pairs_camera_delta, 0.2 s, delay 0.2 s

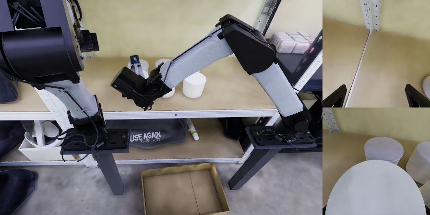R -95 -102 689, -21 -39 90, 97 -17 15, 89. L -310 -223 656, -24 2 97, 95 -20 24, 94. Camera 970, 3 -69 -72

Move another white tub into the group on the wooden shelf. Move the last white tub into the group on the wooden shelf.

R: position x=-3 y=+11 z=+15 rotation rx=-0.1 ry=-1.3 rz=+0.4 grip=-17 | L: position x=+0 y=+0 z=+0 grip=+1
